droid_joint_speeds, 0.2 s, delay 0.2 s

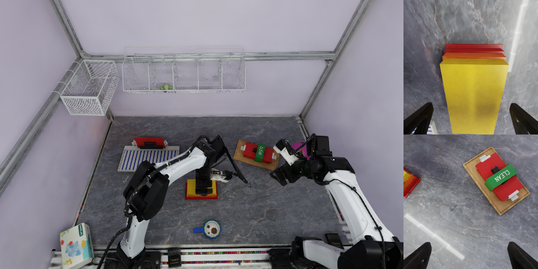R joints -4 68 60 -54 -21 -34, 286 -265 185, 47 32 -82, 57 -83 0, 91. L joints -43 116 91 -64 0 47, 283 39 70, 2 -2 -100, -100 0 -2, 95. Camera -118 63 894, 64 -2 -77, -2 -100 1

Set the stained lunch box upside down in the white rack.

[0.00, 0.00, 0.00, 0.00, 0.00, 0.00, 0.04, 0.00, 0.01, -0.01, 0.03, 0.00, 0.00, 0.00]
